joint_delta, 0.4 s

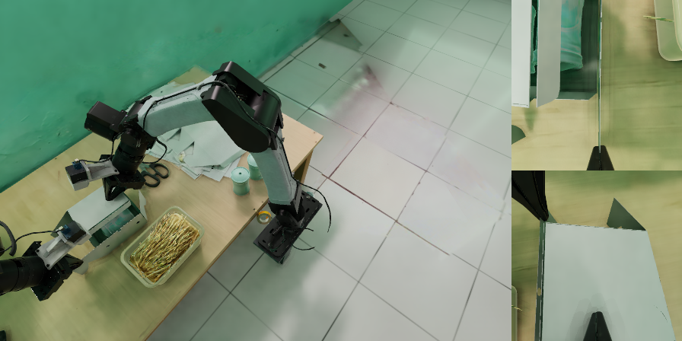R joints 24 106 76 -32 -35 -48, 359 -26 114, 12 68 -73, 99 -17 0, 0. L joints -17 99 65 -44 25 75, 307 124 69, 6 -45 -89, -99 6 -10, 1. Camera -116 4 711, 35 -43 -83, -78 -63 0

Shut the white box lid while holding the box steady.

R504519494500516503500 L498505503493492499499
